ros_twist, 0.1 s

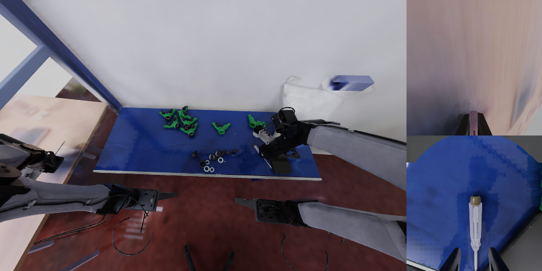R 234 -264 33, 3 4 -100, 52 -85 -2, 35. L 99 702 70, -5 67 -74, 6 74 67, 10. Camera 49 4 562, 44 5 -90, 8 -100 -2

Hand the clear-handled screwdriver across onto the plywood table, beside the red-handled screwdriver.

right_twist: {linear: {x: 0.010, y: 0.002, z: -0.015}, angular: {x: 0.01, y: -0.03, z: 0.00}}
right_gripper: {position: 0.035}
left_twist: {linear: {x: -0.001, y: 0.000, z: -0.007}, angular: {x: 0.00, y: 0.00, z: 0.00}}
left_gripper: {position: 0.000}
